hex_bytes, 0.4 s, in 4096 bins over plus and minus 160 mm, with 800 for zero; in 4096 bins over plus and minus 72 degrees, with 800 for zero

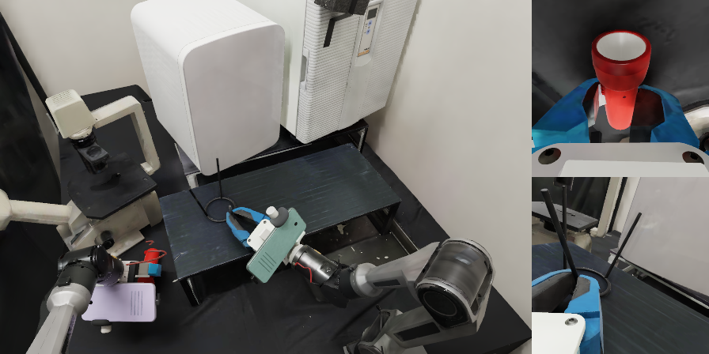R -76 663 501, -73 5 68, 63 -33 70, 5. L -306 818 438, -1 92 39, -100 0 -3, 26. Camera 839, 0 73 69, 100 0 0

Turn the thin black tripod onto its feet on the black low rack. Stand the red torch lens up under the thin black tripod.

81E8147FF7FE7FD7FDFFF7EB8057C47FC7F8808FFF
